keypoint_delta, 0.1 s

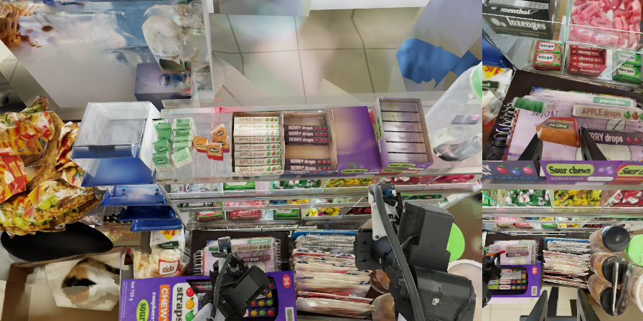R 242 672 144, -1 87 50, 100 0 3, 27. L -41 979 146, -10 70 71, 99 -3 17, 35. Camera 1132, -1 91 41, 100 1 0

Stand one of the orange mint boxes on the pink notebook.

R500500500505500500496500500 L491515497489504494498500496
